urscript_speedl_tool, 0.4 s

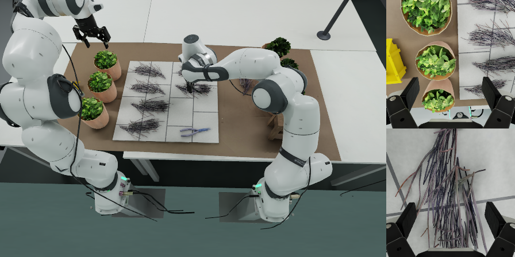R -11 1006 787, -1 100 0, 20 0 98, 86. L -454 726 801, 0 100 -6, 100 -1 -9, 87. Camera 1036, 0 89 45, 100 0 0

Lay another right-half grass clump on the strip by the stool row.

speedl(in_tool([0.000, -0.001, 0.006, 0.00, 0.00, 0.00]), a=5) # right
rq_move(5) # right
speedl(in_tool([0.000, 0.000, 0.000, 0.00, 0.00, 0.00]), a=5) # left
rq_move(1) # left
